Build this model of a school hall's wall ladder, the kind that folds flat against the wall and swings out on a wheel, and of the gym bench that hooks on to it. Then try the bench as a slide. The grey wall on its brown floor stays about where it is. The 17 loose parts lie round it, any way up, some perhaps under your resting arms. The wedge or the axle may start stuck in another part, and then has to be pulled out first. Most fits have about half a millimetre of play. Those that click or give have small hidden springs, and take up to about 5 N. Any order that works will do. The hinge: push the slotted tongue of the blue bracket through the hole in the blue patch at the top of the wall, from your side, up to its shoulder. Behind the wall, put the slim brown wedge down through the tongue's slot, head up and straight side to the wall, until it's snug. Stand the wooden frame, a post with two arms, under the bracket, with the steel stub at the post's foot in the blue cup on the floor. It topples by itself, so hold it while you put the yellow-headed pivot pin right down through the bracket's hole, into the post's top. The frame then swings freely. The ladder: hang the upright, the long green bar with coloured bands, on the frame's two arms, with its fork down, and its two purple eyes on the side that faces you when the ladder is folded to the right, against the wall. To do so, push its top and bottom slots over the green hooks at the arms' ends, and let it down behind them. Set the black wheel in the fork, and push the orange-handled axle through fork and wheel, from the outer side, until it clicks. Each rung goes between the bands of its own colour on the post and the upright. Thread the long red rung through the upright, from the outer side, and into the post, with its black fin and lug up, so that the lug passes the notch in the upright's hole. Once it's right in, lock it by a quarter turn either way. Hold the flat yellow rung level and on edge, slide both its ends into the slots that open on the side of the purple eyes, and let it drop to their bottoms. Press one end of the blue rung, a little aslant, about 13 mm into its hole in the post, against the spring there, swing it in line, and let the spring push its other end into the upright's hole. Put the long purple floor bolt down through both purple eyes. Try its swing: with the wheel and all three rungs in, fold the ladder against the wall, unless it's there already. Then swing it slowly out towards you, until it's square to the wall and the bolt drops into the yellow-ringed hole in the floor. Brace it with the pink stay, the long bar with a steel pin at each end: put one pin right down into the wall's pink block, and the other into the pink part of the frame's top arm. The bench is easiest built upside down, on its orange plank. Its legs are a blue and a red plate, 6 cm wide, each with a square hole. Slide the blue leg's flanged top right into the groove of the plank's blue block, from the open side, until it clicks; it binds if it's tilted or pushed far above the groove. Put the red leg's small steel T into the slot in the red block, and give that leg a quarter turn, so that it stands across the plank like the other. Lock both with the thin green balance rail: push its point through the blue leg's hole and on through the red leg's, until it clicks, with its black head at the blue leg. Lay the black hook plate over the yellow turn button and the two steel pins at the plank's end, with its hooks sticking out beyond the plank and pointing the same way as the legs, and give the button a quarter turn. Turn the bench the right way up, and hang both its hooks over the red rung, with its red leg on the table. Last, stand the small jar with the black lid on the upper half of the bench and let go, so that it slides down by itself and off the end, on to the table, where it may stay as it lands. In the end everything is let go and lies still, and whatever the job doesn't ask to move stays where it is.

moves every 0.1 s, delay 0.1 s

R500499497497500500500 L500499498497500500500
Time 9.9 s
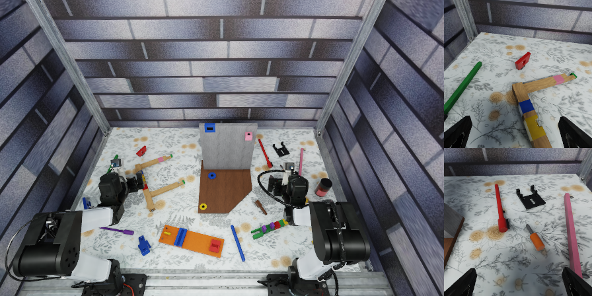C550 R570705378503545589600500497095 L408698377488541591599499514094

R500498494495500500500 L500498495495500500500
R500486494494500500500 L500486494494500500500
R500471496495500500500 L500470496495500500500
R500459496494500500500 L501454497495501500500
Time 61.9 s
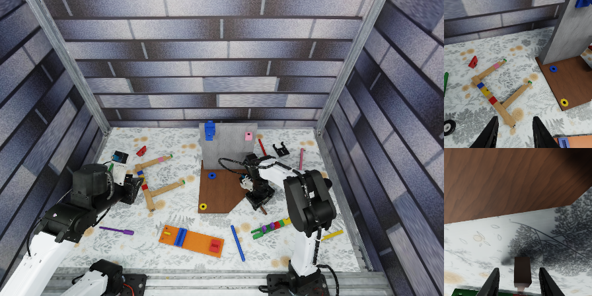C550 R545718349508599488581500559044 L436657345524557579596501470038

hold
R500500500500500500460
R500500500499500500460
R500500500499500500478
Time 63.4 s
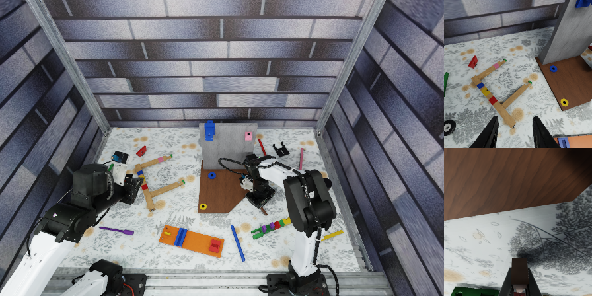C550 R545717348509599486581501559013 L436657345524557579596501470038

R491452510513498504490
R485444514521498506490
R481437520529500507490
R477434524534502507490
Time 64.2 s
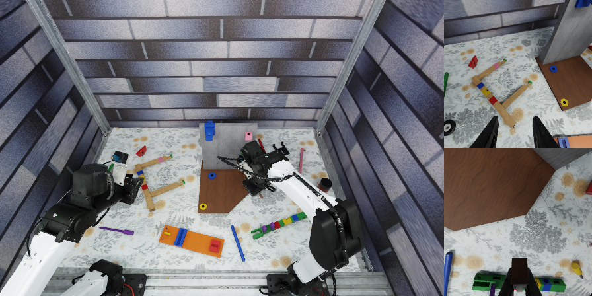C550 R536687357500594533583481553013 L436657345524557579596501470038

R480421534537518516490
R480414533538519518490
R480408531538520521490
R480405527537520523490
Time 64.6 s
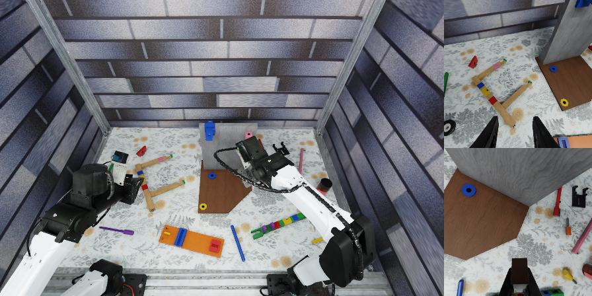C550 R531669364498581559591477535013 L436657345524557579596501470038

R480403524536520525490
R480402521535519526490
R477403518534518527490
R475403517533518528490
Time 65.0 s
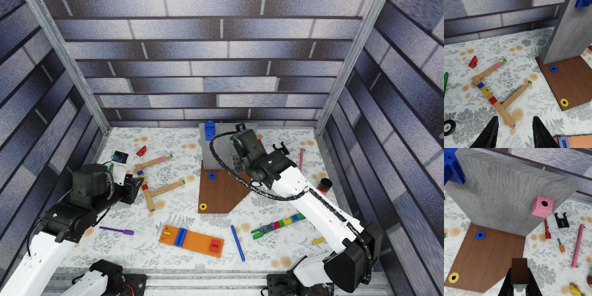C550 R524648369495561579598486516013 L436657345524557579596501470038

R465415520528515525490
R456430524524513521490
R451456528517510514490
R451475528512507509490
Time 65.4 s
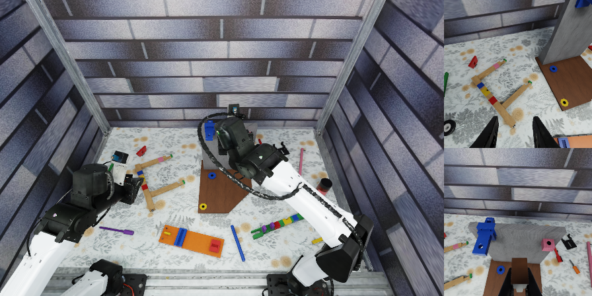C550 R509631375495542590600499506014 L436657345524557579596501470038

R461486528509505505490
R468488527507504504490
R478486523507504505490
R483484521507503505490
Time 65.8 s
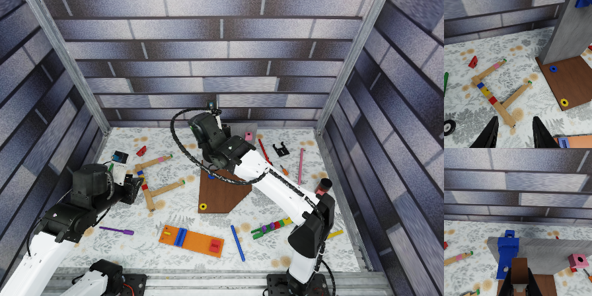C550 R497635385499542591600496503014 L436657345524557579596501470038

R491483514506502505490
R495480511506502505490
R497478508507502506490
R498478506506502506490
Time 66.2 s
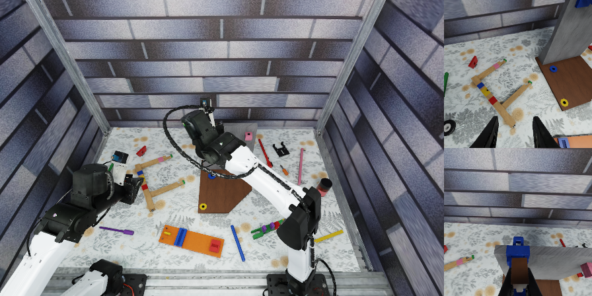C550 R494636387499541591600496503014 L436657345524557579596501470038

R499480505506502505490
R499481505506502505490
R500482504505502505490
R500482504505502505490
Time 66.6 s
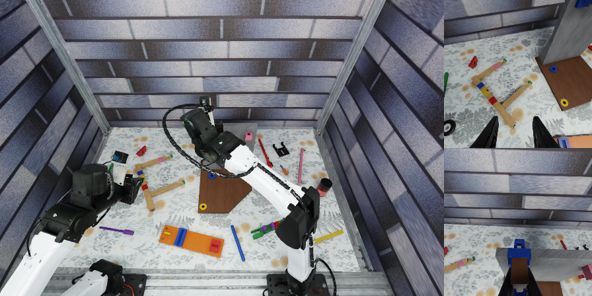C550 R494636388499541591600496503014 L436657345524557579596501470038

R500481504506502505490
R500482503505501505490
R500482503505501505490
R500482503505502505490
R500482503505501505490
R499482502505501505490
R499482502505501505490
R499482502505501505490
R499482502505501505490
R499482502505501505490
R500483502505501505490
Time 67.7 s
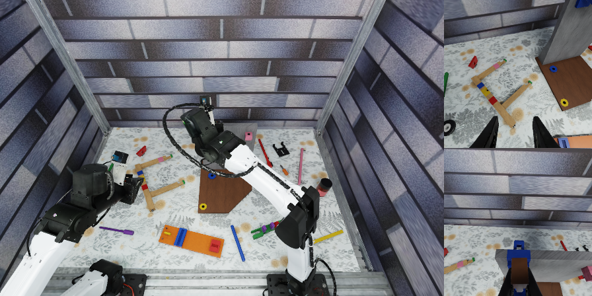C550 R494634388499540592600497503014 L436657345524557579596501470038

R499486502504501504490
R500491501503501503490
R500492501503501502490
R500495501502501502490
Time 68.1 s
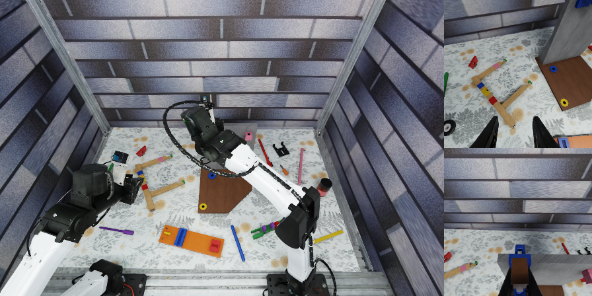C550 R494632389498538592600499502014 L436657345524557579596501470038

R500495501
R500496500
R500496500
R500496501
R500496501
R500496500
R500496500
R500496500
R500496501
R500496501
R500496500
R500496500
R500496500
R500496500
R500496500
R500496500
R500496500
R500496500
R500497500
R500497500
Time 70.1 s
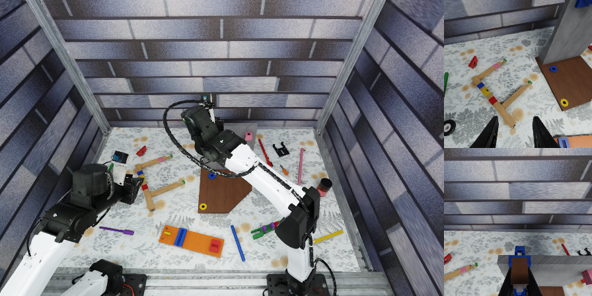C550 R494631389499537593600500502014 L436657345524557579596501470038

R500497500
R500497500
R500497500
R500498500
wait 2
R500501504
R500503509
R500504515
R500504520
R498505522
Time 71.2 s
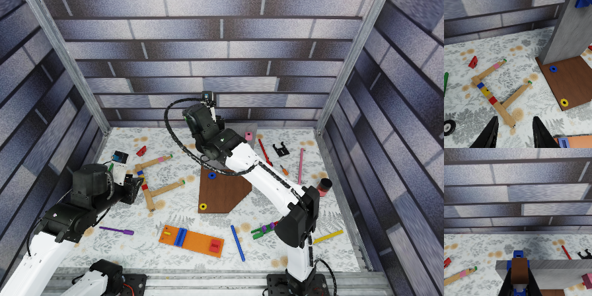C550 R495631393501536593600500499014 L436657345524557579596501470038

R496504521
R494504520499497499490
R494504519499497499490
R494504519499497500490
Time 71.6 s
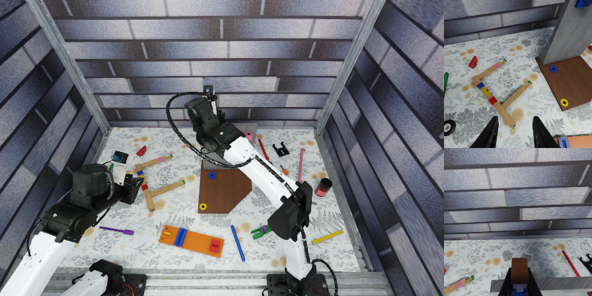C550 R495631399501534594600501498014 L436657345524557579596501470038

R495504517499497500490
R495504512499497500490
R495510506498497499490
R495514502498497499490
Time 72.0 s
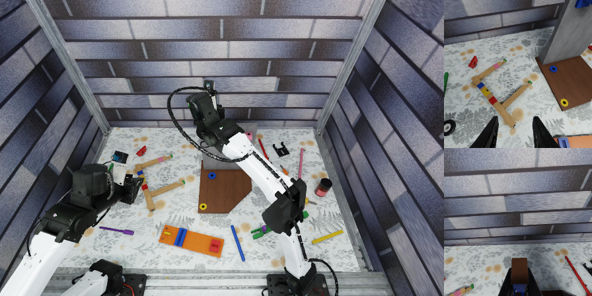C550 R495630404501533594600502498014 L436657345524557579596501470038

R495514501498497499490
R495517500497497499490
R497512499498497499490
R497511499498497500490
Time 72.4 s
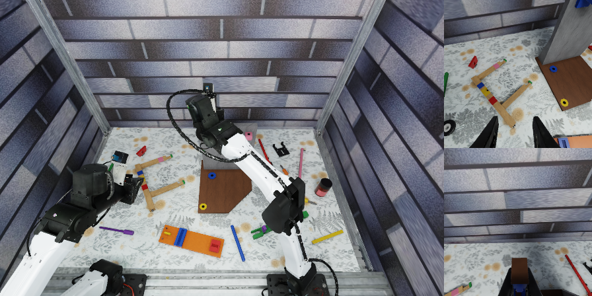C550 R495634404502535594600501498014 L436657345524557579596501470038

R498508498498497500490
R499504497499497501490
R499502497
R500502497
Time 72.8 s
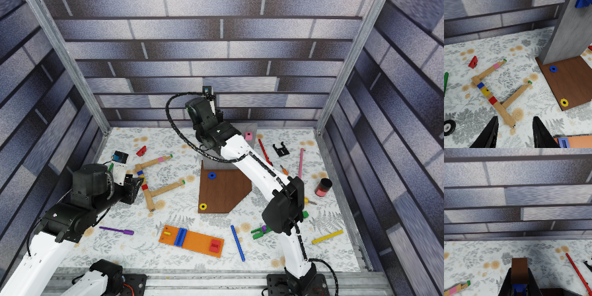C550 R494637405502536593600500498014 L436657345524557579596501470038

R500498496
R501498495499497500490
R501498495499497500490
R501498495499497500490
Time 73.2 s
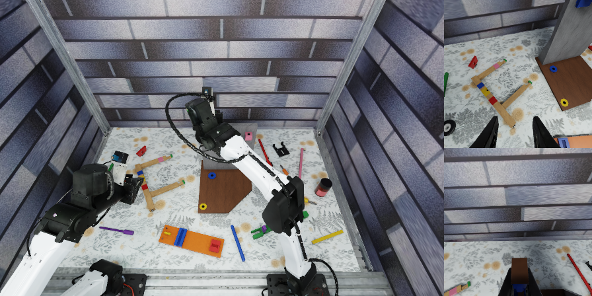C550 R494637405501535594600500498014 L436657345524557579596501470038

R501498495499497500490
R501498495498497500490
R501498495498497500490
R501499495
R501499495
R502499495
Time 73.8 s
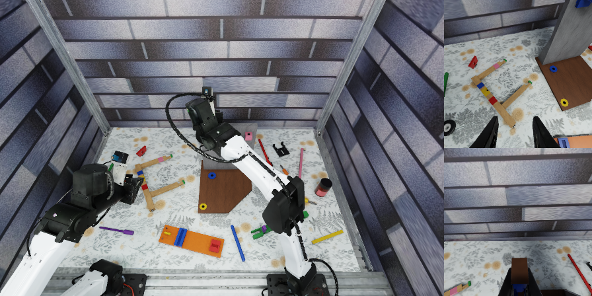C550 R494637405500535594600501499014 L436657345524557579596501470038

R501499495
R502499495
R502499495
R502499495
R502499495
R502499495
R502499495
R502499496
R502500497
hold
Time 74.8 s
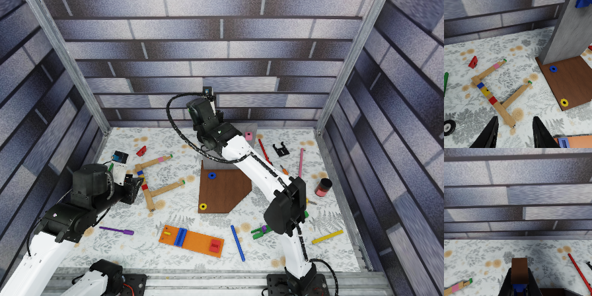C550 R494637404499536593600501501014 L436657345524557579596501470038

hold
hold
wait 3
R500501500501501500490
R500502500
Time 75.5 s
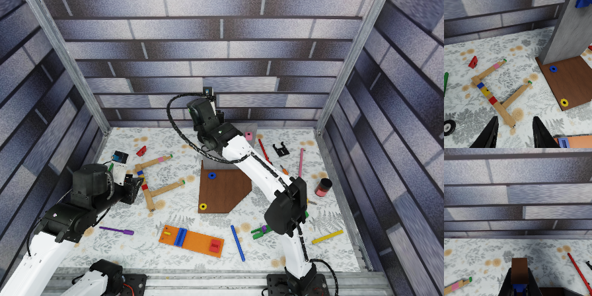C550 R494637404499537593600500501014 L436657345524557579596501470038

R500502501
R499503501
R500506500
R499506500
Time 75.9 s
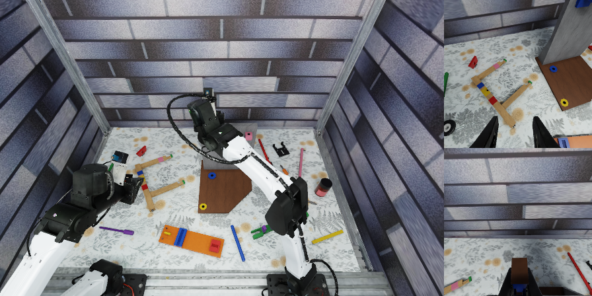C550 R495637404499536593600501501014 L436657345524557579596501470038

R499506501
R499506501
R499506501
R499506501
R499506501
R499506501
R500506501
R500506501
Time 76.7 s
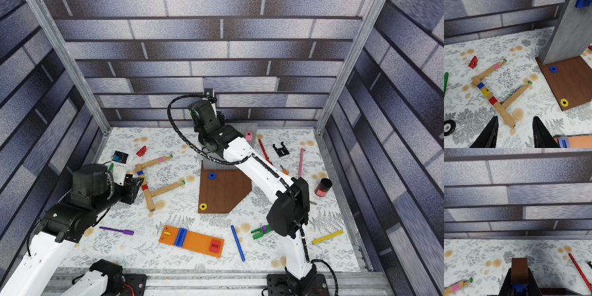C550 R495638403498535594600502501014 L436657345524557579596501470038

R501505501
R501505501
R501505501
R501505501
R501505501
R501505501
R500505501
R500505501
R501505501
R501505502
R501505502
R500505501
R500505501
R500505501
R501505502
R501505501
R500508501498500499490
R499511500
R499514499497500498490
R498514499497500498490
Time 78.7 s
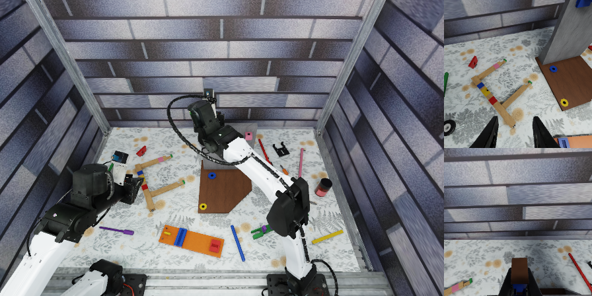C550 R494639403499536593600501501014 L436657345524557579596501470038

R499513500497500498490
R499510500497500498490
R499513500497500498490
R499515500496500497490
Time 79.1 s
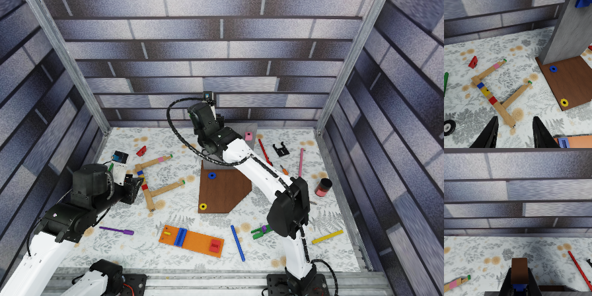C550 R494641403499537593600500501014 L436657345524557579596501470038

R499517500496500497490
R499516500496500497490
R499518501496500497490
R499514501497500498490
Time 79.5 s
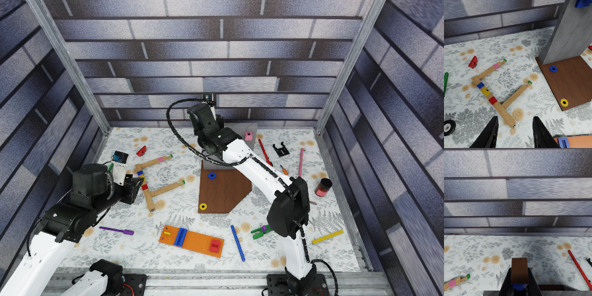C550 R494642403499538593600499501014 L436657345524557579596501470038

R499510501
R499506501499500499490
R500502501500501500490
R500499502
R500496502501501502490
R500494502
R500494502
R499494502
R499494501
R499495501
R499494502
R500494502
R500494502
R499495502
R499494501
R499494501
R499495502
R500494502
R500494502
R499494502
R499494501
R499494501
R499494502
R499495502
R499494502
R499494502
R499494502
R499494502
R499494502
R499495502
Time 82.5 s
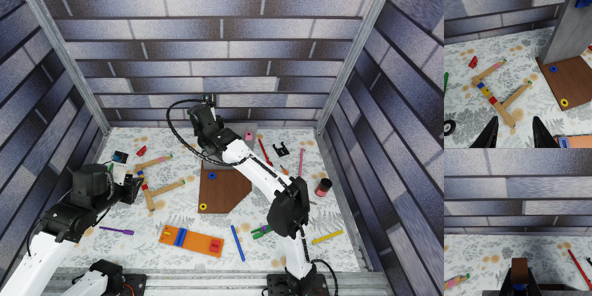C550 R494642403499538593600499501014 L436657345524557579596501470039

R499496501
hold
R499503502
R499503502
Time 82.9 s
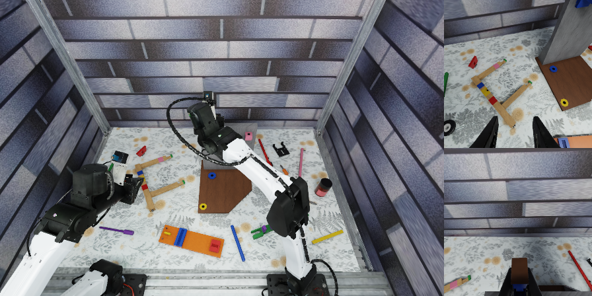C550 R494640403499537593600500501014 L436657345524557579596501470039

R499506501
R499509501
R499512501
R499514501
R499510501
R499507500501500500490
R499508500
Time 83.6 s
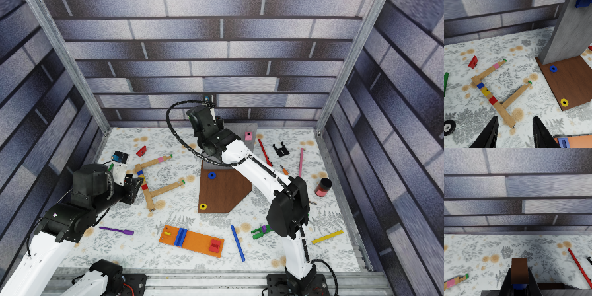C550 R494644403500538593600499500014 L436657345524557579596501470039

R500511499499499500490
R500513499498499499490
R500516499497499498490
R500518498496498498490
